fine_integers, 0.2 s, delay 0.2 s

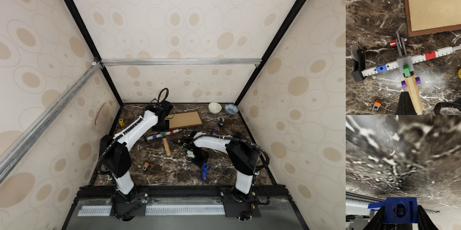R 149 -129 45, -32 -35 -88, 73 -68 0, 40. L 339 134 169, 23 1 -97, 2 -100 -1, 0. Camera -55 64 799, 63 -1 -77, -1 -100 0
14942,-12874,4546,26259,11461,-6657,3965,33932,13370,16853,-31076,-225,-3578,0

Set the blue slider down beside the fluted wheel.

14794,-13106,6473,26093,11382,-6986,0,33941,13367,16857,-31080,-246,-3594,0
